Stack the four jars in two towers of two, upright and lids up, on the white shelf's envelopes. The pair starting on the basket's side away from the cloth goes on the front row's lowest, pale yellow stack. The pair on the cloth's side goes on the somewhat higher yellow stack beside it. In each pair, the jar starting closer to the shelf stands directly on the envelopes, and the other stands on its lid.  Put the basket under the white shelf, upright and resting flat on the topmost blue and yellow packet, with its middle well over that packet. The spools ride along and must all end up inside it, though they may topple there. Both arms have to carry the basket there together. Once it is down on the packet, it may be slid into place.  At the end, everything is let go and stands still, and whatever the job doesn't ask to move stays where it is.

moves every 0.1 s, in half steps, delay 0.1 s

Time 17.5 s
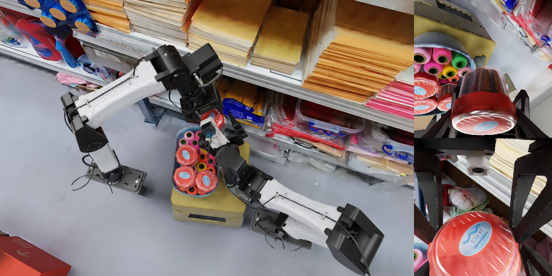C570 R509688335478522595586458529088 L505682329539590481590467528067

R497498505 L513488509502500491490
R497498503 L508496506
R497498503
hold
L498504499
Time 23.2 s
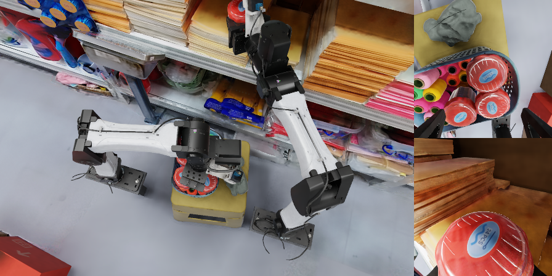C570 R522643390467514593594497534064 L494698295501600499456500410088

R497556521491504498490 L519526478507520502500
R497546519491504498490 L516516490504506499500
R497546519491504498490 L515508496
R497546519491504498490 L514508496
R497546519491504498490 L514508496498494499500
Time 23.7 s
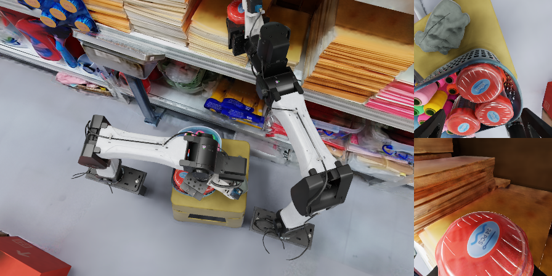C570 R522644391467515593594498534064 L495700293500600504446503416088

R499546519491504498490 L513508495498494499500
R498542517493502498490 L511508495498494499500
R499528511 L507504496
R499510504 L505500497
R501510502
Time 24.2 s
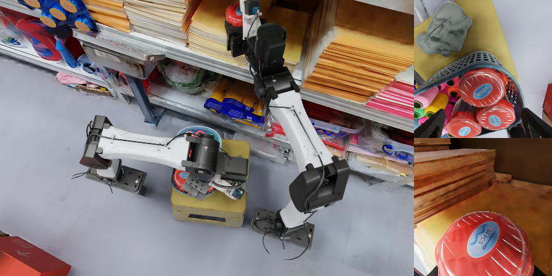C570 R521649393467517593594498534064 L497701293501600504447503415088

R501510502
R500508500
R500508500
R500508500
R500508500
R500506500
R500506500
R500506500
R500506500
R500506500
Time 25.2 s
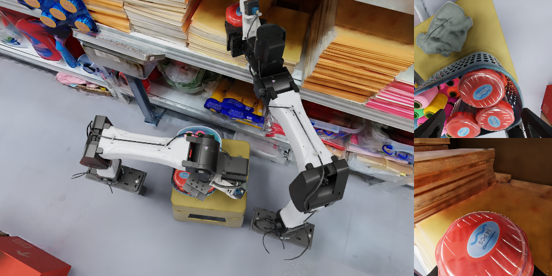C570 R521649393467517593594498533064 L497701292501600503448503414088

R500506500
R500506500
R500506500
R500504500
R500504500
R500504500
R500504500498500501525 L503516503500502500494
R502502499498500501525 L507530504499504498494
R501500498498500501522 L503546505
R501490498 L498558507
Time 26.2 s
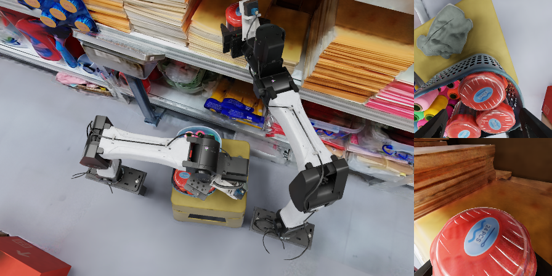C570 R521651393468519593594498533087 L497704292501600503447503415083

R505484486 L498550507500502500500
R508484475 L500536506
R518484450 L500522506499500498500
R526482425 L494518508
R530482409 L493510506
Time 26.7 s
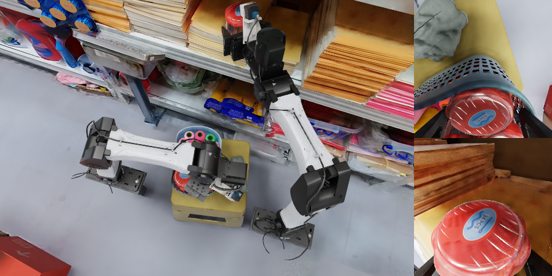C570 R523652388468520593594497533087 L497711292498600503447502415083

R533474405 L493508506
R529468420505500503500 L495502503
R524460434507500504500 L495502503
R516456459510500506500 L495502503
R512458476510500506500 L497500503
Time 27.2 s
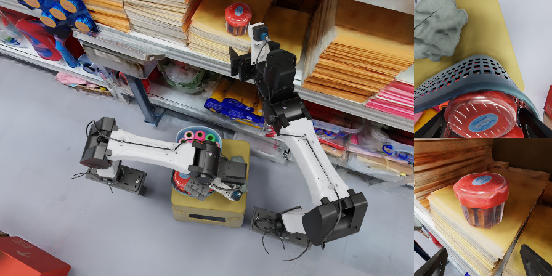C570 R527653374468523592594497533087 L496713293498600504447502415083

R509460485510500506500 L498496501
R507462488510500506500 L498494501
R505460488512500505500 L498494501
R505460488512500505500 L499496502
R505460488512500505500
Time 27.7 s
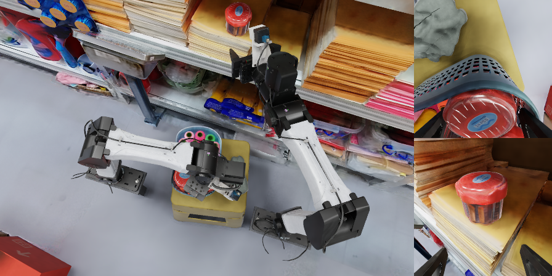C570 R528652373468522592594498533087 L496712293499600503447502415083

R504466493509500504500
R501476498507498504500
R498488501
R499494502
R501496502
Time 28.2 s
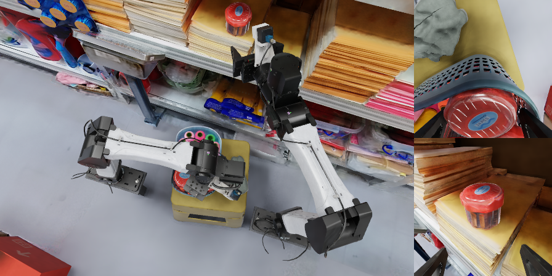C570 R528649372468518593594498533087 L496712293499600503447502415083

hold
hold
hold
hold
R502504491497500497500 L500500500502500501460
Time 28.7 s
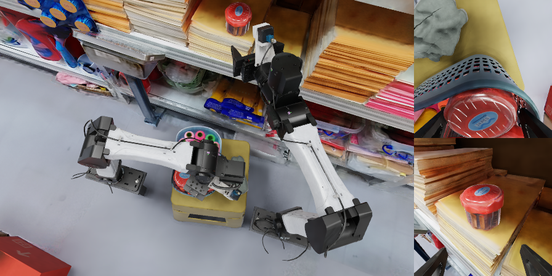C570 R528648372467518593594499534087 L496712293499600503447502415075

R508510481497498495500 L500500500502500501460
R514514465496498493500 L500500500502500501460
R520520451494498491500 L500500500501500502460
R521528439491498488500 L498500501501500502460
R523534436490498486500 L496500501
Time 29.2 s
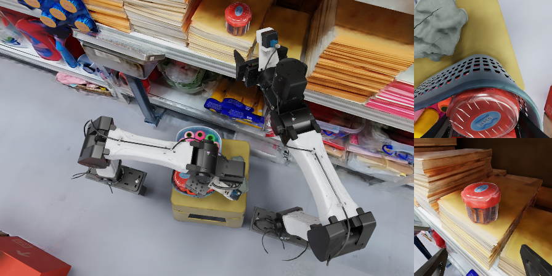C570 R531648366467518593594498534087 L496712293499600503447502415067

R525542429490498484500 L492492502501500504490
R527548429490500484500 L486484502502500506490
R526550425490500484500 L486462502502500506490
R525550423489502482500 L490444501
R525552423491504482500 L491422498499496498490
